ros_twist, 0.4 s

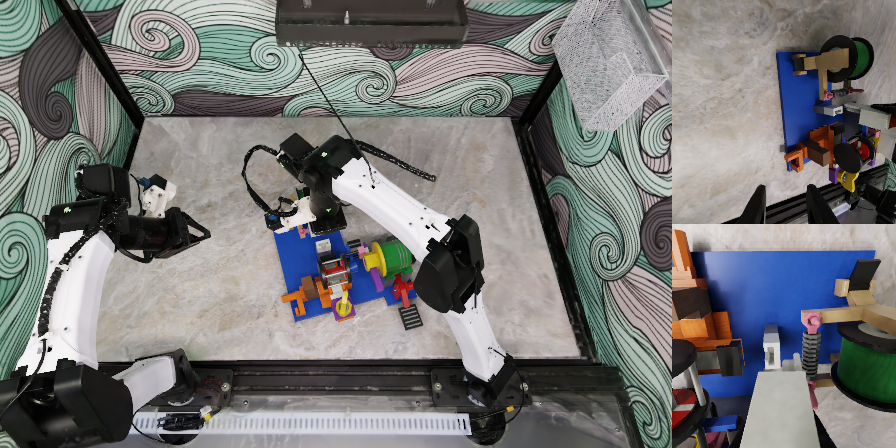R 308 23 151, 7 7 -100, 96 27 8, 28. L 251 258 207, 34 -50 -79, 14 -81 57, 29. Camera -90 0 890, 48 -1 -88, 0 -100 1

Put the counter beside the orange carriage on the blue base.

right_twist: {linear: {x: -0.006, y: -0.006, z: -0.016}, angular: {x: -0.03, y: 0.02, z: 0.00}}
right_gripper: {position: 0.000}
left_twist: {linear: {x: 0.011, y: 0.001, z: 0.014}, angular: {x: 0.16, y: -0.12, z: -0.08}}
left_gripper: {position: 0.029}
